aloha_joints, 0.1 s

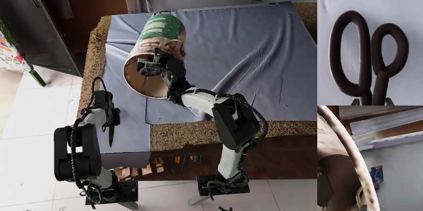R joints 29 105 68 40 11 -81, 504 13 292, 95 31 5, 0 -18 98, 12. L joints 3 88 44 -24 0 -1, 319 246 36, 37 1 -93, 6 -100 1, 26. Camera -117 46 853, 53 -4 -85, -7 -100 0
[0.056, 1.541, 0.771, -0.419, 0.006, -0.010, 0.27, 0.508, 1.835, 1.184, 0.702, 0.193, -1.409, 0.13]

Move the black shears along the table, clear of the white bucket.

[0.078, 1.583, 0.849, -0.329, 0.021, 0.031, 0.00, 0.501, 1.839, 1.177, 0.710, 0.220, -1.437, 0.00]
